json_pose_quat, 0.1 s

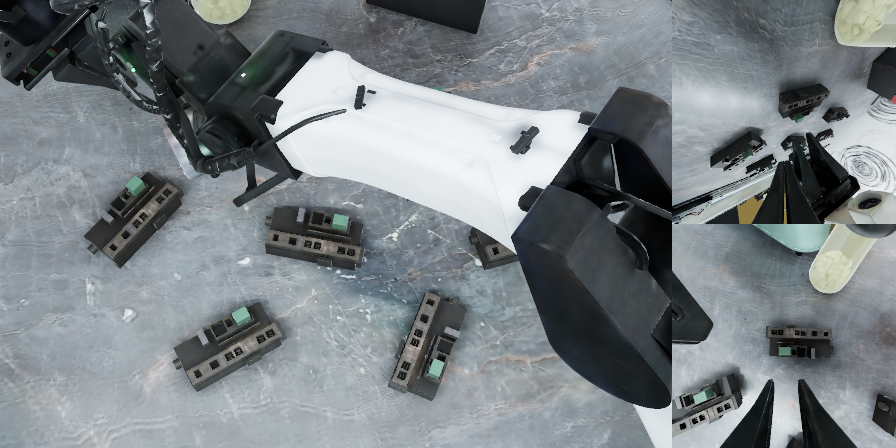R 357 102 63, 48 24 -84, 48 -88 2, 27. L 380 184 99, -11 -56 -82, 47 -76 45, 0. Camera -5 -1 701, 37 -1 -93, 0 -100 1
{"right": {"position": [0.357, 0.102, 0.063], "rotation": [0.060, -0.930, -0.239, -0.273], "gripper": 0.027}, "left": {"position": [0.380, 0.184, 0.099], "rotation": [0.272, 0.929, 0.219, -0.124], "gripper": 0.000}}

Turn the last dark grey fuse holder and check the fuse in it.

{"right": {"position": [0.369, 0.109, 0.066], "rotation": [0.067, -0.927, -0.218, -0.298]}, "left": {"position": [0.386, 0.180, 0.103], "rotation": [0.277, 0.927, 0.220, -0.120]}}
